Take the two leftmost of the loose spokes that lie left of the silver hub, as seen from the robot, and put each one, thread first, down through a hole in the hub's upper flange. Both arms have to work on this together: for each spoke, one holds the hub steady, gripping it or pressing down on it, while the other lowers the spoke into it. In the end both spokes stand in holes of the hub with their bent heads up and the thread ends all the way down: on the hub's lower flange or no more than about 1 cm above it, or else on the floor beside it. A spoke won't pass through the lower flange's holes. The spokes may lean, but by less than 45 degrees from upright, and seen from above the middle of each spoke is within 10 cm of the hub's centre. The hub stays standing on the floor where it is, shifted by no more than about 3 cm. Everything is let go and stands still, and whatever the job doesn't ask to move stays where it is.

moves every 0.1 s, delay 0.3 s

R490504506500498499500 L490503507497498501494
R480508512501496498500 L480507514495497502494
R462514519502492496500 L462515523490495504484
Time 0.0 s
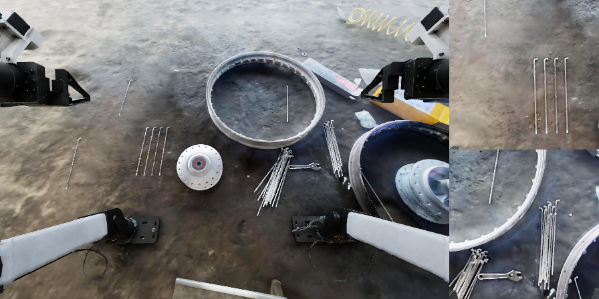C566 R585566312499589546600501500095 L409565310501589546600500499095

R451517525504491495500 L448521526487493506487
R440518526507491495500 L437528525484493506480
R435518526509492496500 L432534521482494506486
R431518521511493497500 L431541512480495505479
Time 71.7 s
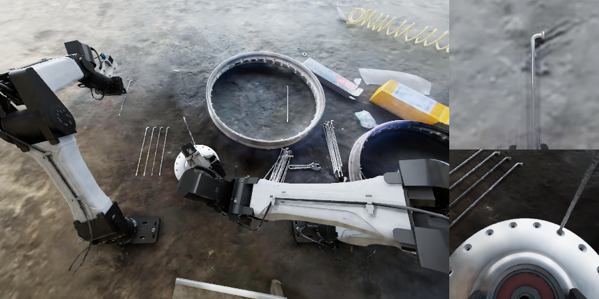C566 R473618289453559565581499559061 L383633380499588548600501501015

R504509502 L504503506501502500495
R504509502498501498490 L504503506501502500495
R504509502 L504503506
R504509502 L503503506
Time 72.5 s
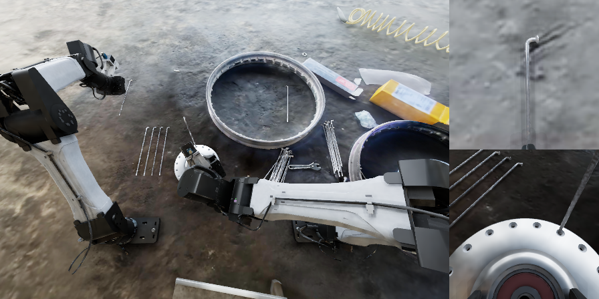C566 R473618289453559565581499559061 L384634381499588548600501500000

R504509502 L509487464490500499500
R504509502 L511482454488500500500
R504509502 L512482447483499500500
R504509502 L512483446480497500500
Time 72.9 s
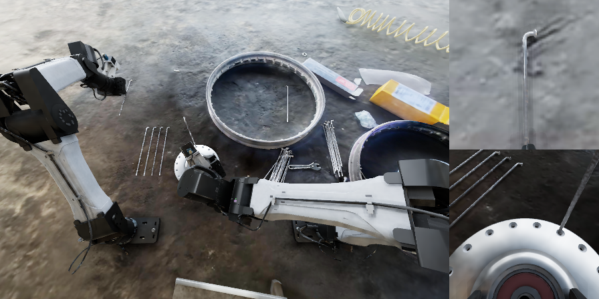C566 R473618289453559565581499559061 L385634379500589546600500500000

R504509502 L508486459484497500500
R504509502498501498490 L509490455482497500500
R504509502 L509489452481496500500
R504509502498501498490 L507486459484496500500
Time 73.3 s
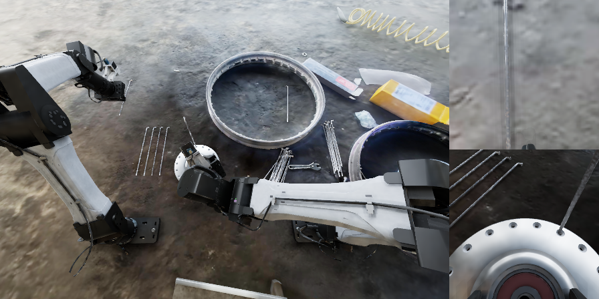C566 R473618289453559565581499559061 L389632367501595532600499500000

R504509502 L508485456483495500500
R504509502 L508484452481495500500
R504509502498501498490 L506484459485495500500
R504509502 L508483455483495500500
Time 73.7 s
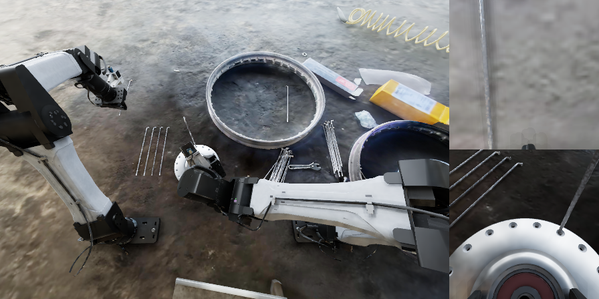C566 R473618289453559565581499559061 L392634357502599515600498503000

R504509502 L509483451481495500500
R504509502 L508484456483496500500
R504509502 L509486451481496500500
R504509502 L510487446479495500500
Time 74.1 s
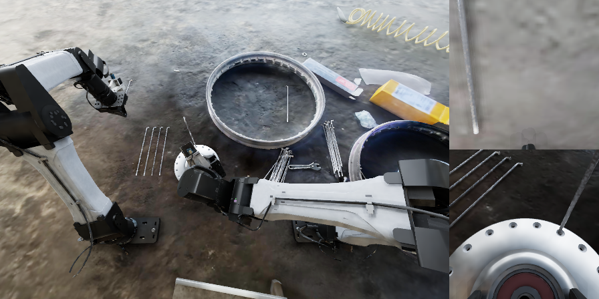C566 R473618289453559565581499559061 L394634347503600500600497506000

R504509502498501498490 L508487452481495500500
R504509502 L510487448480495500500
R504509502 L510487448480496500500
R504509502498501498490 L510488449480496499500
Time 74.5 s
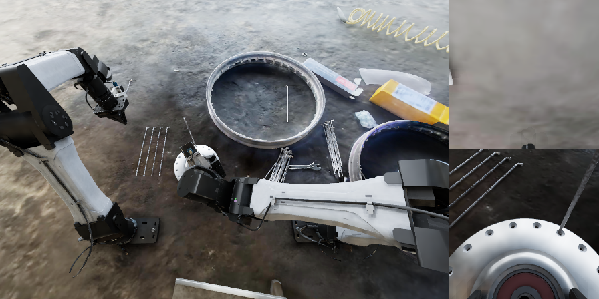C566 R473618289453559565581499559061 L396634337504599485599498510000

R504509502498501498490 L509487453482496499500
R504509502 L507487459485496500500
R504509502 L506488461487497500500
R504509502 L505487465489498500500
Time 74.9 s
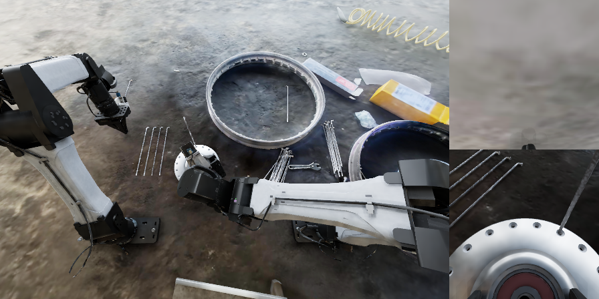C566 R473618289453559565581499559061 L399634327506595470599498514000

R504509502 L504485469490498500500
R504509502 L504485472491498500500
R504509502 L504486473491498500500
R504509502498501498490 L504486473491498500500
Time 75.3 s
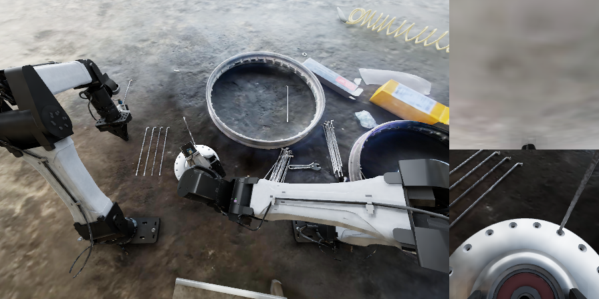C566 R473618289453559565581499559061 L401636320508592461599498516000

R504509502 L504486473491498500500
R504509502498501498490 L504487474492498500500
R504509502 L503487476492499500500
R504509502 L502487480493499500500
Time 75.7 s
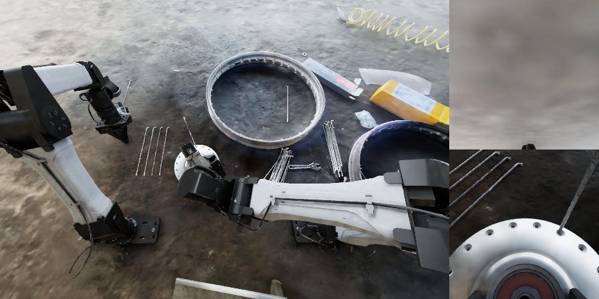C566 R473618289453559565581499559061 L401636318509591458598499517000

R504509502 L502486482494499500500
R504509502 L502487482494499500500
R504509502 L502487482494499500500
R504509502498501498490 L502487482494499500500
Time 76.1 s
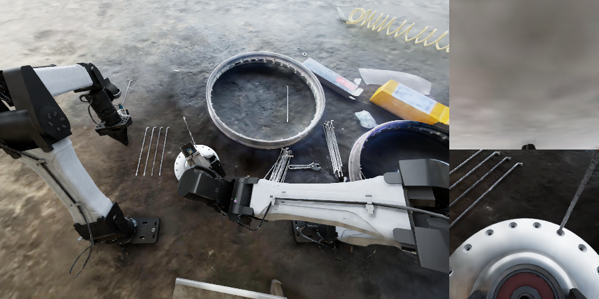C566 R473618289453559565581499559061 L402636316509590457598499518000

R504509502 L501487482494499500500
R504509502 L501487482494499500500
R504508502 L501487485495499500500
R504509502498501498490 L500487487496500500500
R504509502 L500488487496500500500
R504509502 L500488487496500500500
R504509502498501498490 L500488487496500500500
